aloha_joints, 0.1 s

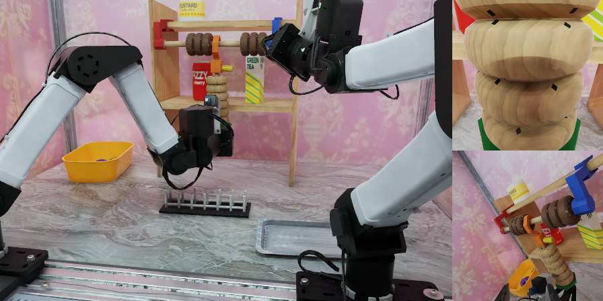R joints 22 45 33 22 -15 33, 280 -150 367, 79 59 17, 58 -65 -49, 30. L joints -47 128 65 65 -45 -1, 452 -12 146, 100 -4 1, -4 -100 3, 20. Camera -508 -185 358, 96 15 -25, 16 -99 0
[-0.825, 2.241, 1.141, 1.130, -0.792, -0.014, 0.21, 0.376, 0.778, 0.582, 0.376, -0.261, 0.575, 0.31]

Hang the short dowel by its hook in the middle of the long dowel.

[-0.825, 2.241, 1.141, 1.130, -0.793, -0.014, 0.12, 0.376, 0.778, 0.582, 0.376, -0.261, 0.575, 0.32]
